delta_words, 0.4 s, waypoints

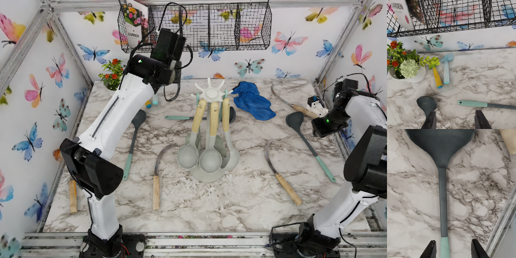R 462 735 482, 7 98 20, 94 -13 31, 35. L -108 505 584, -14 60 79, 98 17 5, 34. Camera 835, -2 83 56, 100 2 0

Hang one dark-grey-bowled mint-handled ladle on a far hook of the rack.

R down 19 near 11 tipnear 3 tipleft 1 open 1 L right 0 open 1
